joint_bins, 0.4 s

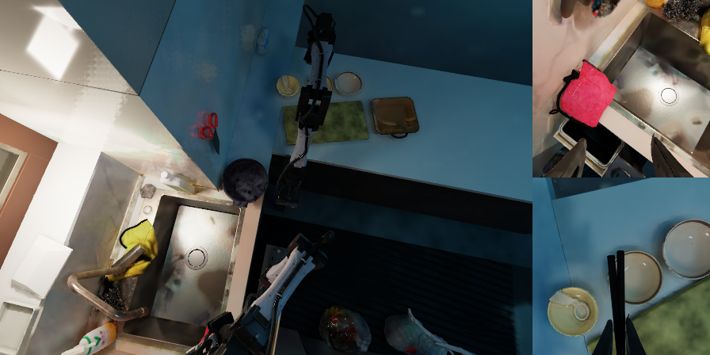R joints -88 115 114 -67 7 13, -2 -670 187, -9 -39 -92, -98 22 1, 10. L joints 61 58 73 -73 15 21, 147 380 259, 47 33 -82, 59 -81 1, 57. Camera 55 106 1088, 6 -26 -96, -98 -21 0

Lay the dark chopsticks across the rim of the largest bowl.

110 150 159 121 126 124 0 128 128 128 128 128 128 161
